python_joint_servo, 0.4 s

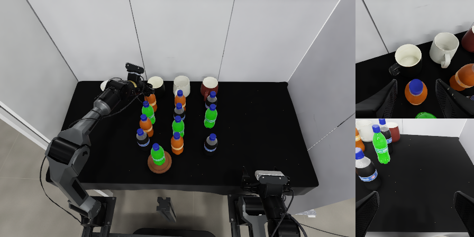R joints -1 -1 -30 -3 66 -1, 96 -319 199, 88 -5 -48, -3 -100 5, 99. L joints -25 101 -90 3 35 -3, 480 112 212, 68 -27 -69, -37 -93 0, 51. Camera -126 -47 912, 52 2 -85, 0 -100 -2
right.servo_j([-0.025, -0.023, -0.515, -0.061, 1.148, -0.020])
right.gripper.move(0.099)
left.servo_j([-0.434, 1.767, -1.576, 0.057, 0.610, -0.055])
left.gripper.move(0.051)

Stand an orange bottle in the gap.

left.servo_j([-0.432, 1.791, -1.565, 0.055, 0.627, -0.051])
left.gripper.move(0.052)
